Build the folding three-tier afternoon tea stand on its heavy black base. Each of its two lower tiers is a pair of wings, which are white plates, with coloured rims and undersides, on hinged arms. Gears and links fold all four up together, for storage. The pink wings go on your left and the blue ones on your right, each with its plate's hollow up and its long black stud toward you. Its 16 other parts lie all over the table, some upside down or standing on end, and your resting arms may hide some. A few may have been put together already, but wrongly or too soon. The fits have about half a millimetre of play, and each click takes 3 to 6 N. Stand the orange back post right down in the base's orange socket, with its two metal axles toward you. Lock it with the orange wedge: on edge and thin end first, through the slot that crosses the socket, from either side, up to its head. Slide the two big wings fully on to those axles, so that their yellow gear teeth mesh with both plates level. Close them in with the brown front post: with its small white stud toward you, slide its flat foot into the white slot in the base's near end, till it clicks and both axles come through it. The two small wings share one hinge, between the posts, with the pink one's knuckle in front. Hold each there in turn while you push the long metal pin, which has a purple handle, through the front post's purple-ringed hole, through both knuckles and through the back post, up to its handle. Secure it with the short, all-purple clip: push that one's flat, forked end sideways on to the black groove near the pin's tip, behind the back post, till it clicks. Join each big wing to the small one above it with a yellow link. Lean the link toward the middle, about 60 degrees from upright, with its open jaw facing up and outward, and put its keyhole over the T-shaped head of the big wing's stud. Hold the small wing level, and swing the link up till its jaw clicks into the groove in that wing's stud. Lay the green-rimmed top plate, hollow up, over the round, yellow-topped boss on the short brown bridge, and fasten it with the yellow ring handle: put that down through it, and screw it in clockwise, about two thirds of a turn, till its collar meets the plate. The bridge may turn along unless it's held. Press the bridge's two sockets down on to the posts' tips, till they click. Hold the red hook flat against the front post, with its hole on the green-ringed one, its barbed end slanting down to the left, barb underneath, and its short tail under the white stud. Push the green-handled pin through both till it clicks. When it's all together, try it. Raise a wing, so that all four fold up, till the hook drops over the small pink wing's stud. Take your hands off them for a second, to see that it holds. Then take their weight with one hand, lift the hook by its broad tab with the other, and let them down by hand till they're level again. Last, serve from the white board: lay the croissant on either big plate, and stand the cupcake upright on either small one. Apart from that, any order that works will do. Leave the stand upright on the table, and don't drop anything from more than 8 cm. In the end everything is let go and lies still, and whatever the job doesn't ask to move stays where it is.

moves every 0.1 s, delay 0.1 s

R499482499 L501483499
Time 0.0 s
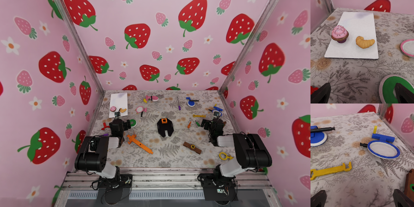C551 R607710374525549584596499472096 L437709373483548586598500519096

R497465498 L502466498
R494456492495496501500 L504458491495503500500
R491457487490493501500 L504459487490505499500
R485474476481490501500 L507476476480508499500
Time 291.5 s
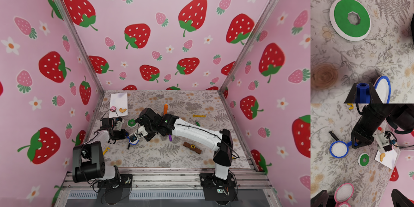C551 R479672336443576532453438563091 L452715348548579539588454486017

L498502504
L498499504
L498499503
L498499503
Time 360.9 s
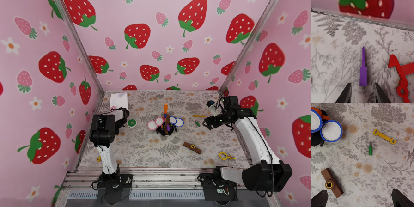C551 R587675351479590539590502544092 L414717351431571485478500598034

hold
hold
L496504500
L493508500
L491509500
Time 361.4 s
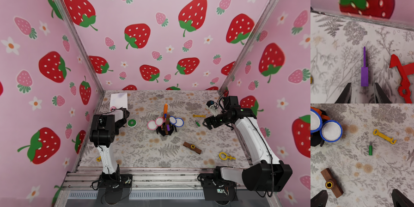C551 R587675351479590539590502544092 L414718350431571484478501598034

L491509503
L490508504
L491508504
L491509504
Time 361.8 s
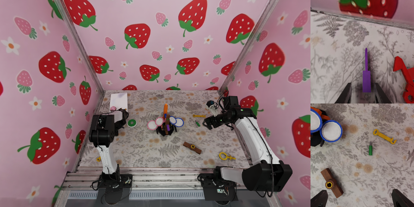C551 R587675351479590539590502544092 L412720350431571484478500598034

L490510503
L491509502
L493507503
L495504504
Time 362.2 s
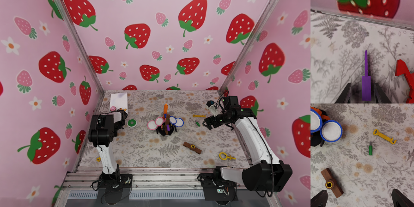C551 R587675351479590539590502544092 L410722349431571485478500598034

L496503504
L496503503
L496503503
L497503502
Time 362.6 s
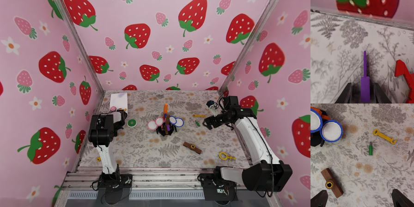C551 R587675351479590539590502544092 L410722350431571485479500598034

L498502502
hold
hold
hold
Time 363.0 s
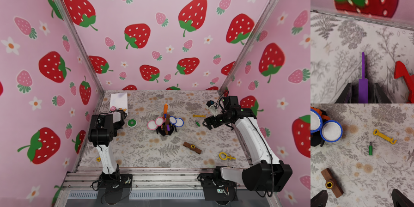C551 R587675351479590539590502544092 L409723350431571485479500598034

L500500500500499500466
L500500500500499500466
L501500500500499499487
L501500500500499499490
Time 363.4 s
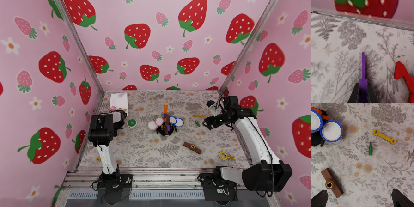C551 R587675351479590539590502544092 L409723350431571485479500598011

L501500500500499499490
L501500500500499499490
hold
hold
hold
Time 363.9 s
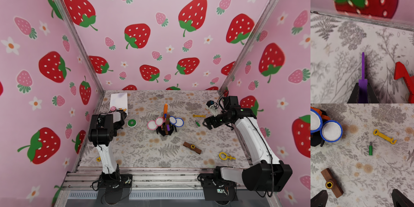C551 R587675351479590539590502544092 L409723350431571485479500598011

hold
R486503506498498507460 L503489501
R473505513497497514460 L504478501
R474505513497497514460 L504478502
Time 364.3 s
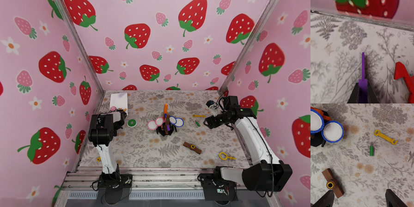C551 R585675351476589538589505545064 L409722350431571484478501598011

R470506517496498517460 L508479503498506495490
R465504519496498519460 L513479505495511491490
R471502517497498516476 L512482505496511491490
R468503518496498518494 L515482509495514489490
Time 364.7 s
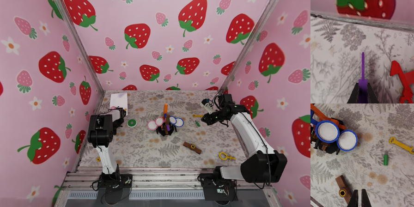C551 R576677356461586533585520548003 L410718351434573484481504598011

R465503519496498520500 L519484510493517487490
R471502516497499516500 L517487509494515489490
R467503517496498518500 L520485511495517488490
R465502519496498520500 L522484510494519487490
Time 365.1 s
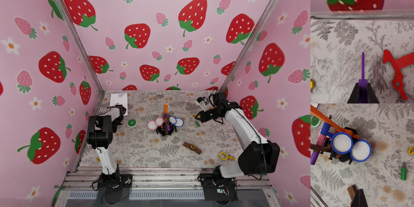C551 R567679360447580528580535549000 L414715353441579486493512599011

R471502517497498517500 L519485509496516489490
R468503518496498519500 L521483511496518488490
R464501520496498521500 L523483511496520487490
R471501517497498517500 L520485510497517490490
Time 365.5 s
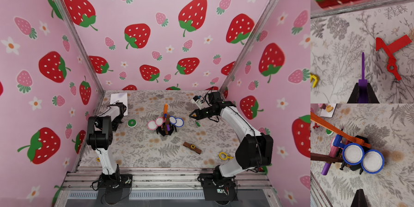C551 R558680365434571524572550548000 L418713356448585489508518598011

R468503518496497518500 L522484511498518489490
R465501520496497520500 L524483512497520488490
R471500517497498517500 L520484510498517490490
R468501518497497519500 L522483512499519489490
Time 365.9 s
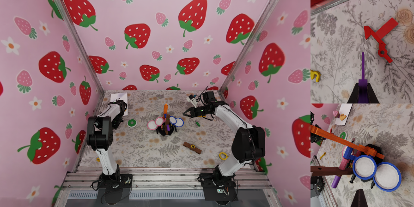C551 R548681369423561519561563547000 L423710358456589491524521595011

R466500520496497521500 L524483511499521488490
R472501517497497517500 L521484510500518490490
R469504517495497518500 L523482512501520489490
R466501519496497521500 L525481513501522488490
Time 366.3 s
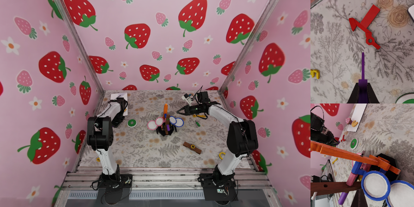C551 R539682374413548515549574546000 L428708361464593494540522589011

R473501516497497517500 L521483511502518490490
R476504512497497515500 L524482512503520490490
R479504509497498513500 L526482512502522489490
R481504506498499509500 L530480515503526487490
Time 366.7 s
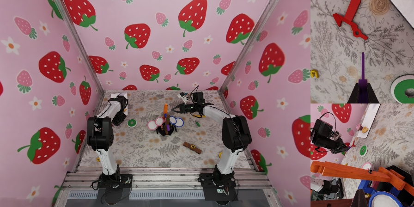C551 R530682379407534512535582545000 L433706363473596496556519581011

R484507502498499506500 L532479517504528486490
R487508500498500503500 L533482515504529486490
R489509499 L534482515505529487490
R493511500 L534482515506529487490
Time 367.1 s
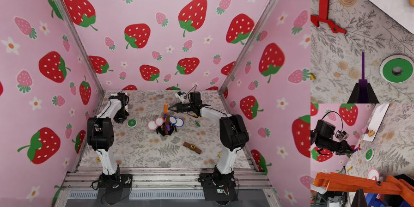C551 R525680380404528511529584545000 L440703366484599501574511566011

R497513500 L534482516507530487490
R501515502 L534483516508530487490
R501515502 L535484516508530487490
R501515501 L535484516509530487490
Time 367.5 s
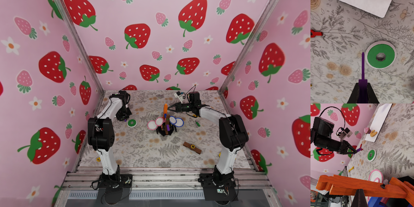C551 R523679379404527510528585545000 L448701369497600504589501546011

R501515501 L536485517510530487490
R502514501 L535487517511530487490
R501510502 L536488518512530487490
R501505502 L536488519513530487490
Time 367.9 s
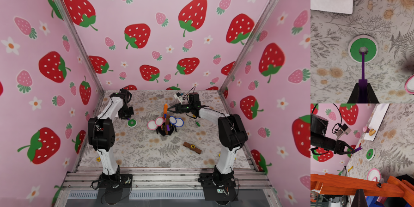C551 R523682379404527510529585544000 L455698371509599507597490522011

R501501502 L537488520514530487490
L537490519515530487490
L537492519516530487490
L537492518516530487490
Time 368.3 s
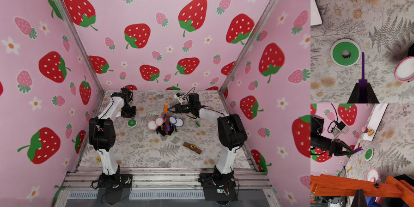C551 R523683380404528510529585544000 L462697373521597510598479497011

L537493517516530488490
L537495516517529488490
L537494515518529487490
L537494514518529487490
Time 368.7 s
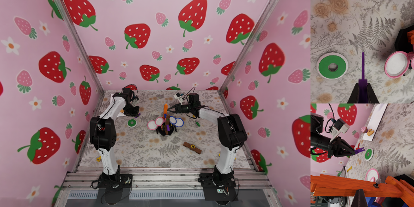C551 R523683380405528511530585543000 L469696375533594512592472471011

L537496512518529487490
L537497510518529487490
L537498509519529487490
L536497509520529487490
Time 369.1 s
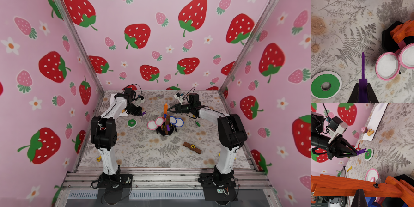C551 R523683380405528511530585543000 L476696377544589514579468448011

L536496509521528487490
L536496508521528486490
L536496507522528486490
L535495506522528486490
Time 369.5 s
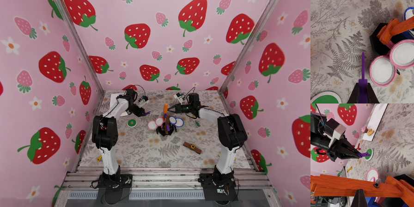C551 R523683380405528511530585543000 L483697378555582514562470428011

L535495505523527486490
L534494504523527486490
L534494503524526485490
L534493502524526485490
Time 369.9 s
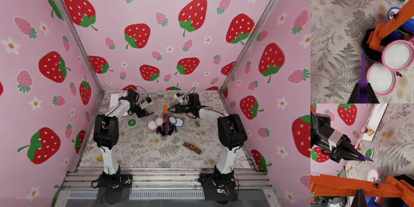C551 R523683380405528511530585543000 L489698379565575512543478412011

L533493501525526485490
L532491501523523486490
L531490501520519488490
L526490501516515489490
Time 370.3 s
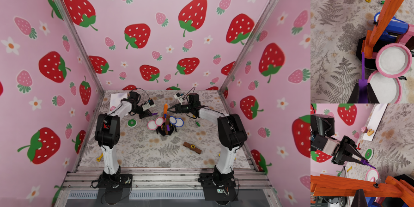C551 R523683380405528511530585543000 L495698379573568510524490403011

L524490501512511491490
L522491501509508492490
L521491501507506493490
L522491501506505494490
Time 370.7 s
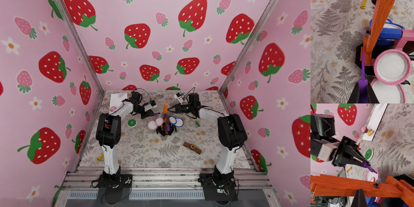C551 R523683380405528511530585543000 L499698379575565510517496402011

L522491502506505494490
L519491503505504494490
L515490504506504494490
L513488505506503494490
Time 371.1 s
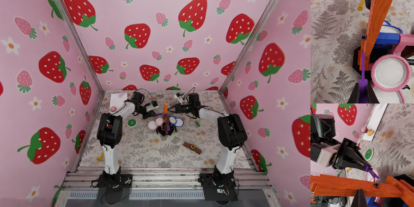C551 R523683380405528511530585543000 L502698378576565508515495401011

L512487505507503494490
L512487505507503494490
L512487505506503494490
L511489503505503495490
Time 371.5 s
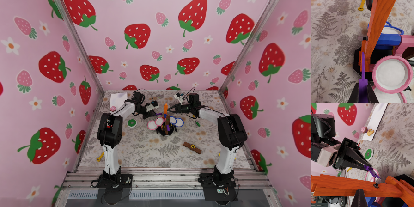C551 R523683380405528511530585543000 L503698379576564509515497401011

L508491502504503496490
L504493502503502497490
L502495502
L500497501
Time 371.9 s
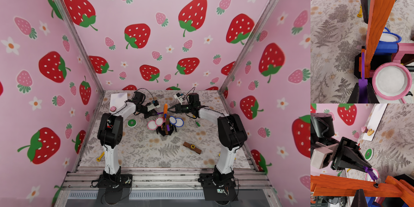C551 R524683380405528511530585543000 L505696379579560509512499401011

hold
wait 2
L501499500
L503498500501501499490
L504498500
